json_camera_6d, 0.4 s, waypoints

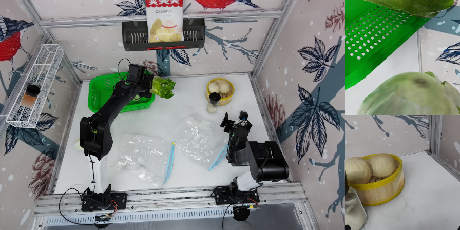R 326 11 995, 21 -74 64, 97 24 -4, 93. L -112 -159 1025, 33 -19 92, 10 -97 -24, 69. Camera 969, -2 -53 -85
{"right": {"position": [0.326, 0.011, 0.995], "rotation": [0.120, -0.627, -0.770, 0.970, 0.239, -0.044], "gripper": 0.093}, "left": {"position": [-0.112, -0.159, 1.025], "rotation": [-0.939, -0.170, 0.299, 0.099, -0.966, -0.238], "gripper": 0.069}}

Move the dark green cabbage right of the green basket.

{"right": {"position": [0.326, 0.011, 0.995], "rotation": [0.120, -0.627, -0.770, 0.970, 0.239, -0.044], "gripper": 0.093}, "left": {"position": [0.031, -0.178, 1.106], "rotation": [-0.894, -0.370, 0.253, 0.207, -0.841, -0.500], "gripper": 0.028}}
